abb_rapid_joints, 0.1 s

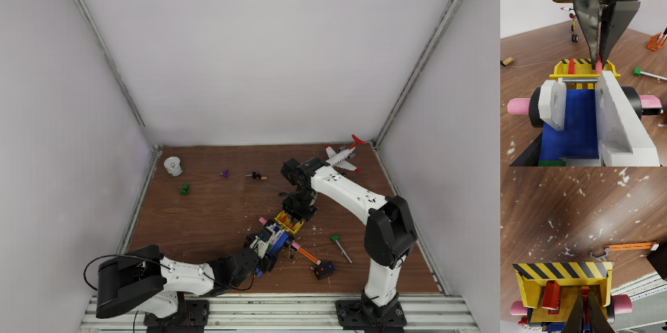R joints 33 108 92 -77 -13 75, 260 -85 117, -19 15 -97, -67 -74 2, 8. L joints -70 81 20 37 -25 -10, 195 -2 98, 69 -62 -38, -67 -74 0, 72. Camera -110 37 879, 64 3 -77, 1 -100 -4
T_ROB_R: MoveAbsJ [33.0,108.3,92.4,-77.4,-13.1,75.1], vmax, fine, tool0;
T_ROB_R: g_MoveTo 7.5;
T_ROB_L: MoveAbsJ [-69.7,81.1,19.9,37.3,-25.3,-10.4], vmax, fine, tool0;
T_ROB_L: g_MoveTo 72.1;

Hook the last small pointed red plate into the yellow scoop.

T_ROB_R: MoveAbsJ [30.7,110.2,92.9,-78.7,-18.5,71.6], vmax, fine, tool0;
T_ROB_R: g_MoveTo 0.5;
T_ROB_L: g_MoveTo 61.8;
